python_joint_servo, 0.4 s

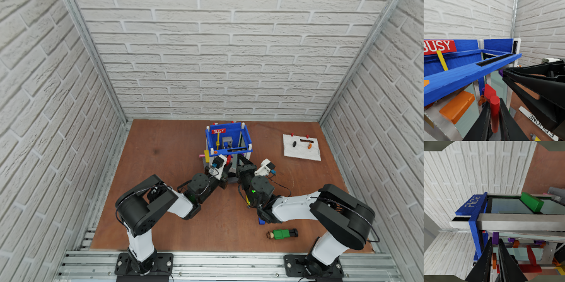R joints 50 96 33 63 35 89, 349 -46 199, 97 25 -1, -1 -2 -100, 9. L joints -44 104 31 70 -5 0, 337 0 167, 78 -62 -3, -62 -78 0, 11. Camera -121 68 897, 62 0 -78, 1 -100 1
right.servo_j([0.873, 1.680, 0.572, 1.099, 0.610, 1.552])
right.gripper.move(0.009)
left.servo_j([-0.762, 1.816, 0.548, 1.229, -0.088, 0.002])
left.gripper.move(0.011)

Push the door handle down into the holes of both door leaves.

right.gripper.move(0.000)
left.servo_j([-0.784, 1.796, 0.516, 1.239, -0.119, -0.003])
left.gripper.move(0.000)
